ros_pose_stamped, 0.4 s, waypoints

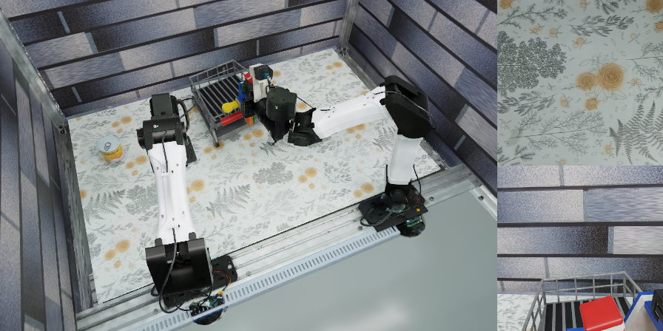R 379 13 272, 100 9 -1, 9 -100 -5, 0. L 225 274 232, 43 0 -91, -1 -100 0, 12. Camera -344 303 955, 55 -22 -81, -38 -92 0
right_pose: {position: {x: 0.3792, y: 0.0126, z: 0.2724}, orientation: {x: -0.710, y: -0.014, z: -0.702, w: 0.047}}
right_gripper: {position: 0.0000}
left_pose: {position: {x: 0.2249, y: 0.2736, z: 0.2318}, orientation: {x: 0.976, y: -0.002, z: 0.218, w: 0.002}}
left_gripper: {position: 0.0122}

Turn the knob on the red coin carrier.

right_pose: {position: {x: 0.3794, y: -0.0026, z: 0.2846}, orientation: {x: -0.706, y: 0.001, z: -0.707, w: 0.045}}
left_pose: {position: {x: 0.2249, y: 0.2734, z: 0.2327}, orientation: {x: 0.976, y: -0.005, z: 0.220, w: 0.001}}
left_gripper: {position: 0.0117}
